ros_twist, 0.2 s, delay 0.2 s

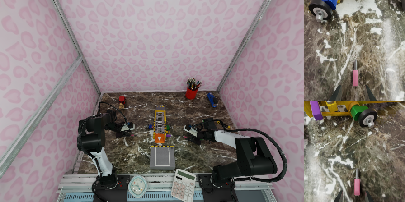R 263 -187 30, 28 60 -75, 90 -43 -1, 32. L 298 233 32, 2 -64 -77, -100 -1 -1, 32. Camera -122 59 876, 65 1 -76, -1 -100 -2

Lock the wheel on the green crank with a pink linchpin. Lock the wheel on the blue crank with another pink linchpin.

right_twist: {linear: {x: 0.002, y: 0.004, z: -0.010}, angular: {x: 0.00, y: 0.02, z: 0.01}}
right_gripper: {position: 0.031}
left_twist: {linear: {x: 0.000, y: -0.001, z: -0.011}, angular: {x: 0.00, y: 0.00, z: 0.00}}
left_gripper: {position: 0.031}
